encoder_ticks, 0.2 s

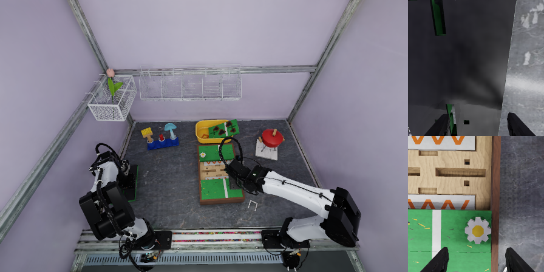R joints 51 80 57 -48 19 43, 232 -108 108, 43 3 -90, 6 -100 0, 55. L joints 32 85 56 -56 0 22, 221 437 67, 6 3 -100, 16 -99 -2, 59. Camera -118 54 877, 64 0 -77, -1 -100 -1
2624,2964,2697,1498,2261,2541,55,2408,3018,2683,1411,2052,2301,59

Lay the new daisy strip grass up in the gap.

2633,2938,2713,1462,2265,2547,55,2410,3020,2679,1409,2045,2304,60
